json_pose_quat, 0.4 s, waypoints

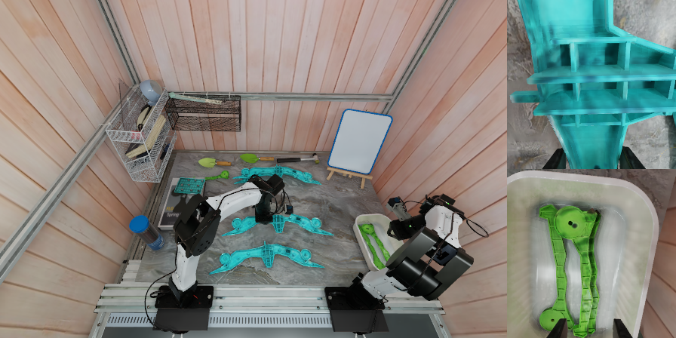R 204 -486 125, 21 2 -98, 16 -99 1, 31. L 279 8 86, 5 -15 -99, -100 2 -6, 39. Camera -128 67 886, 65 -1 -76, 0 -100 1
{"right": {"position": [0.204, -0.486, 0.125], "rotation": [0.002, -0.991, -0.083, -0.106], "gripper": 0.031}, "left": {"position": [0.279, 0.008, 0.086], "rotation": [0.034, 0.698, -0.712, 0.074], "gripper": 0.039}}

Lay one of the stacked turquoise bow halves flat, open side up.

{"right": {"position": [0.202, -0.483, 0.125], "rotation": [0.007, -0.991, -0.085, -0.102], "gripper": 0.030}, "left": {"position": [0.266, 0.013, 0.057], "rotation": [0.048, 0.696, -0.715, 0.043], "gripper": 0.000}}
